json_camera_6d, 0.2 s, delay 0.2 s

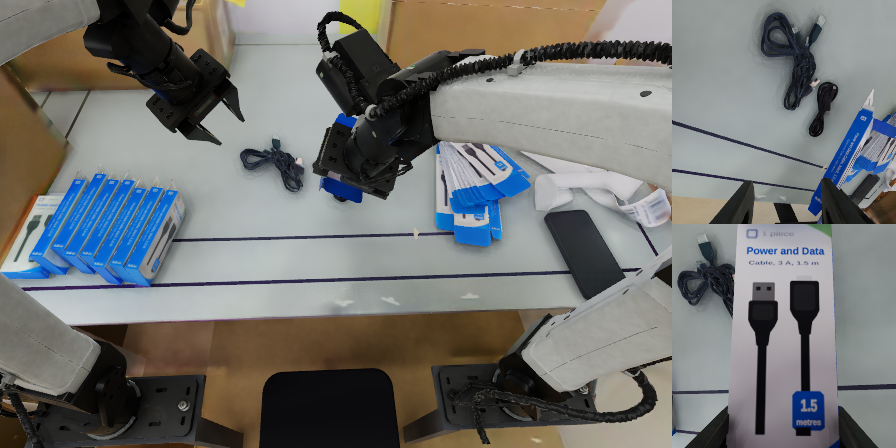R 12 -72 567, -27 18 95, 93 32 20, 62. L -160 -141 535, 32 33 89, 69 -72 2, 43. Camera 554, 2 -55 -83
{"right": {"position": [0.012, -0.072, 0.567], "rotation": [0.270, -0.928, 0.255, 0.925, 0.324, 0.198], "gripper": 0.062}, "left": {"position": [-0.160, -0.141, 0.535], "rotation": [-0.646, -0.612, 0.457, 0.694, -0.720, 0.015], "gripper": 0.043}}

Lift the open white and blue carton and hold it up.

{"right": {"position": [-0.038, -0.082, 0.542], "rotation": [0.130, -0.890, 0.437, 0.775, 0.366, 0.515], "gripper": 0.059}, "left": {"position": [-0.160, -0.141, 0.535], "rotation": [-0.646, -0.612, 0.456, 0.694, -0.720, 0.015], "gripper": 0.042}}
